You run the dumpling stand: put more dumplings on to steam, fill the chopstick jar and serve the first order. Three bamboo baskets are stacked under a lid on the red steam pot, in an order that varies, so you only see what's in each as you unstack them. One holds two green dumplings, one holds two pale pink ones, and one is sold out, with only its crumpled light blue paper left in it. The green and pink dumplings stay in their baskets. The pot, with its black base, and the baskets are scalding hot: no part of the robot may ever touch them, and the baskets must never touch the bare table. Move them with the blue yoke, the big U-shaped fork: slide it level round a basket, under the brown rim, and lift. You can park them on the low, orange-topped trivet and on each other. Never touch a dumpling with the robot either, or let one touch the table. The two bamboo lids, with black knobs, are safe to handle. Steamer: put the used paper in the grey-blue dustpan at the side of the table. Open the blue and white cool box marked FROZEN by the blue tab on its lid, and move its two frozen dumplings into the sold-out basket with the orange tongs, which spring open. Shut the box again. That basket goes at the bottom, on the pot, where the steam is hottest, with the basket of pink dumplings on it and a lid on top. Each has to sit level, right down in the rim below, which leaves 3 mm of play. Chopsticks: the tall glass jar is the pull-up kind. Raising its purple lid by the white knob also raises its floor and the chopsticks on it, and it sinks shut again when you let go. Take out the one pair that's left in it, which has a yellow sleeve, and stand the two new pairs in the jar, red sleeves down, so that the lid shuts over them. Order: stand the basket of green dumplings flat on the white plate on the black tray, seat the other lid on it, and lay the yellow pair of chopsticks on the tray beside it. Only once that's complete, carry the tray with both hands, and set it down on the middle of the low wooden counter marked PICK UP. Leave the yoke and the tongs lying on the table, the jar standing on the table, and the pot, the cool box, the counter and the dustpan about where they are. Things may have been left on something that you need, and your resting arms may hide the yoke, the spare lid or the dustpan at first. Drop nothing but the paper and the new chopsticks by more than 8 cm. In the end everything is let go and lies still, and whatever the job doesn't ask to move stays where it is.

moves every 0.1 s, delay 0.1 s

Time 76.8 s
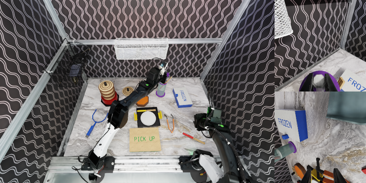C552 R594695343493580560504560420033 L551656418562516577578502437018

R513509466478518509500
R513510465478518509500
R513510465478518509500
R511509464478518509500
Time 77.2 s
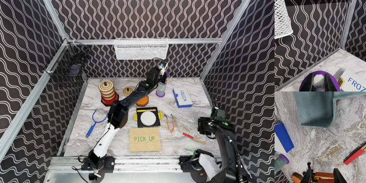C552 R599699333494590543485542411033 L551656418562516577578502437018

R511508464478517509500
R510507466479516509500
R507504474484512507500
R505503477486510506500
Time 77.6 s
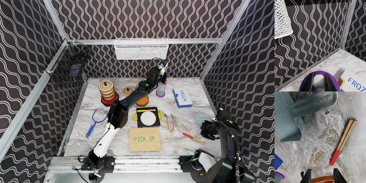C552 R602703323491596526467521408033 L551656418562516577578502437018

R505503479487509505500
R506502480487509504500
R505501484489507503500
R504502488492505502500
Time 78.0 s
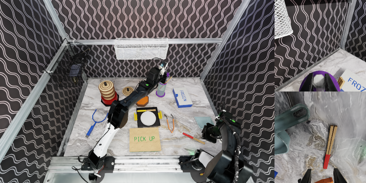C552 R604705318487598516458509410033 L551656418562516577578502437018

R503503491494503501500
R502505492494503501500
R501507491494503501500
R501509491494503501500
